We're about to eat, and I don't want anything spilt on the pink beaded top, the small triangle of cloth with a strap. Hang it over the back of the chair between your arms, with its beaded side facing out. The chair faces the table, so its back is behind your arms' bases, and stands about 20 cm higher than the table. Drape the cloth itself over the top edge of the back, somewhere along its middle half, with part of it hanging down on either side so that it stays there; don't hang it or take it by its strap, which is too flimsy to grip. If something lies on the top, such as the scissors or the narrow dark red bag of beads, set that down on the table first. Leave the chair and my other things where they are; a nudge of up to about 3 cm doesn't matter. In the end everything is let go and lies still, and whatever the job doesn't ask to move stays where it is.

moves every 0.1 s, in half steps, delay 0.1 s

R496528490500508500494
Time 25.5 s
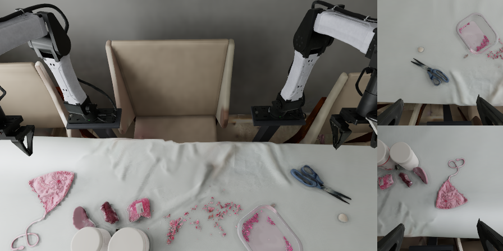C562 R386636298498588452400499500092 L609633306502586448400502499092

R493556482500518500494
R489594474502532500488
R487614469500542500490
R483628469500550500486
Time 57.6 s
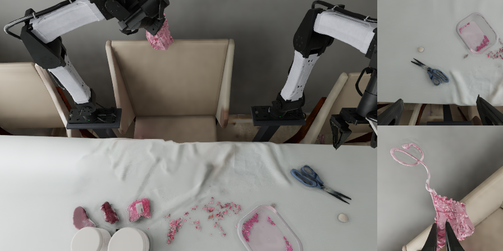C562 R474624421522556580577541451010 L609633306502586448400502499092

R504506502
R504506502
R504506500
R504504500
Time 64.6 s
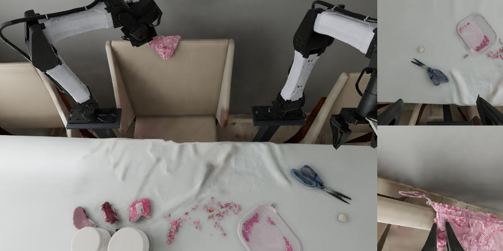C562 R460659434509580560592470526010 L609633306502586448400502499092

R508504504
R506502502
hold
hold
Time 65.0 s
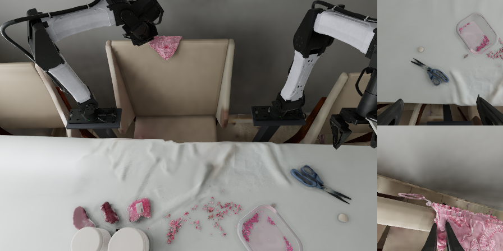C562 R461659434509581558592471526010 L609633306502586448400502499092

hold
hold
hold
R500500500500500500515
R500500500502500500515
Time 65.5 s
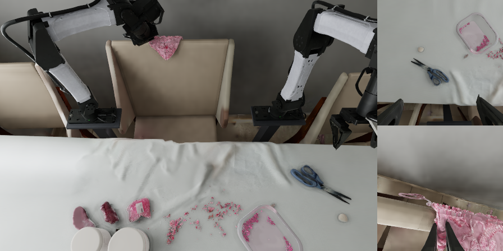C562 R461659434509581558592471526012 L609633306502586448400502499092

R500500500502500500511
R496504500
R496504500
R496504498
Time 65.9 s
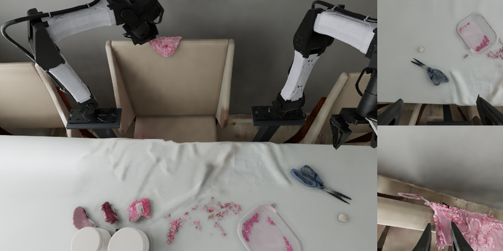C562 R461659434509581558592471526023 L609633306502586448400502499092

R496476498
R496446500
R484414499502500494509
R476392499507500484509
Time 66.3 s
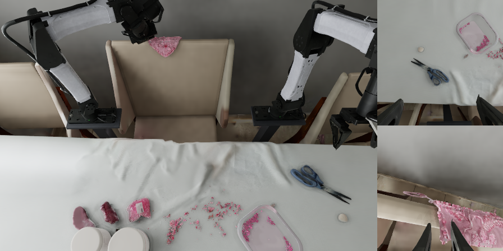C562 R459654433507583556593474527028 L609633306502586448400502499092

R446390492505500478520
R427384485507500470516
R431394483507500470515
R445412482507504474508
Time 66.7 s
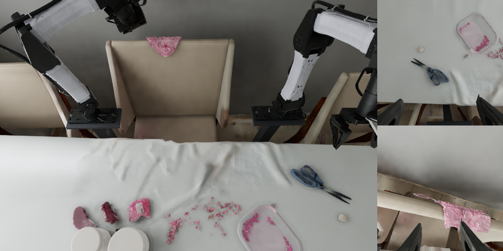C562 R449639432513581557589465528051 L609633306502586448400502499092

R472448489505504484500
R490472492502504490500
R498480496502504494500
R498480496502502494500
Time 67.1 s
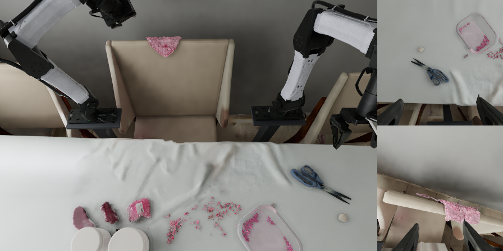C562 R446635431518580557588461527055 L609633306502586448400502499092

R496480498504500494500
R496480498504500494500
R496482500504500496500
R496484500
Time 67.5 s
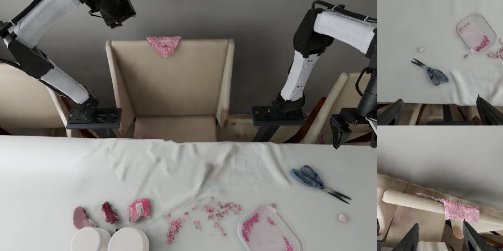C562 R446634431519580557588460526055 L609633306502586448400502499092

R496490498
R498496498
hold
hold
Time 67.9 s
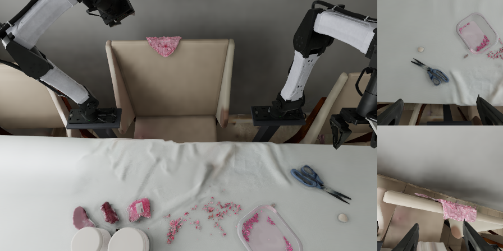C562 R446633431520579558587458526055 L609633306502586449400502499092

hold
hold
hold
hold
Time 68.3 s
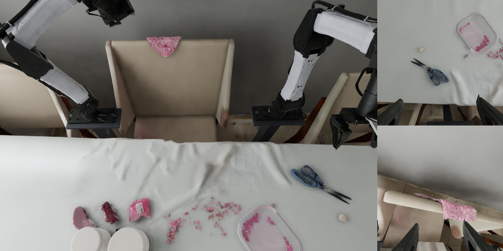C562 R445633431520579558587458526055 L609633306502586449400502499092

hold
hold
hold
hold
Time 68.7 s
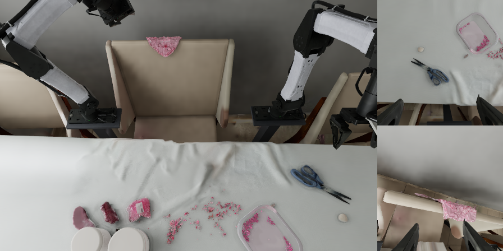C562 R445632431520579558587458526055 L609633306502586449400502499092

hold
hold
hold
hold
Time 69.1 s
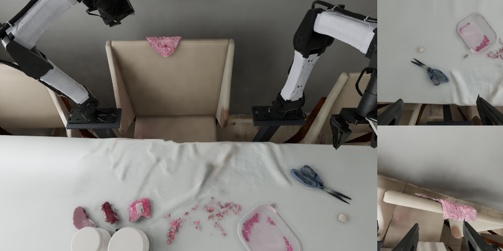C562 R445632431520579558587458526055 L609633306502586449400502499092

done
